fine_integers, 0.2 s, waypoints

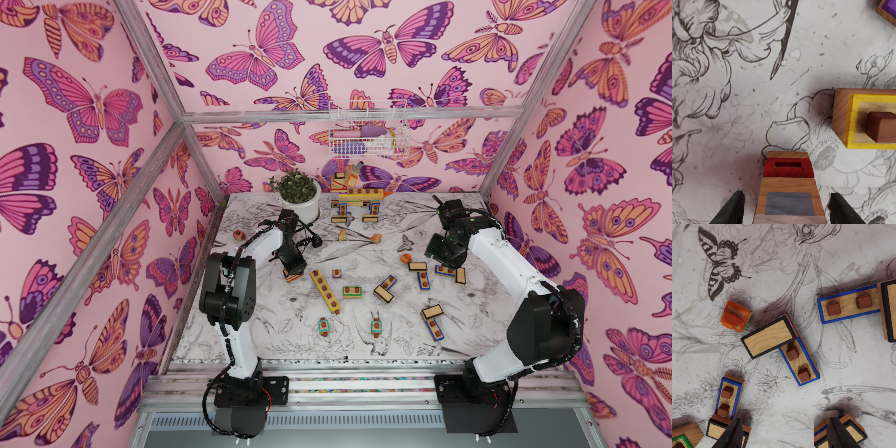R 333 -245 148, 25 5 -97, -48 -86 -16, 48. L 369 202 51, 9 -16 -98, -87 -50 0, 48. Camera -121 59 908, 62 1 -79, -1 -100 -2
33332,-24483,14750,-29084,7793,-3496,4830,36906,20166,5100,26290,-15197,2429,4809

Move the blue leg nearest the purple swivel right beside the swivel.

33325,-24483,14718,-29035,7886,-3585,4940,36771,20197,5303,26158,-15410,2299,4942
